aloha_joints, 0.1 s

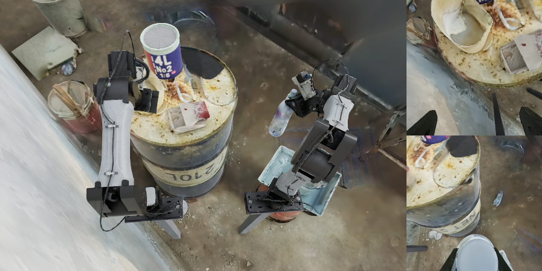R joints -36 87 63 -44 -47 -57, 336 -314 1042, 64 44 -63, 53 -85 -5, 34. L joints 0 73 87 -75 -4 11, 284 231 1161, 50 6 -87, -14 -98 -15, 92. Camera -198 48 1816, 46 -3 -89, -6 -100 -1
[-0.003, 1.271, 1.527, -1.306, -0.062, 0.199, 1.00, -0.630, 1.524, 1.105, -0.766, -0.816, -0.998, 0.37]

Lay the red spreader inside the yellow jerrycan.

[-0.209, 1.229, 1.364, -1.193, -0.322, 0.162, 1.00, -0.751, 1.512, 1.030, -0.767, -0.905, -1.151, 0.00]
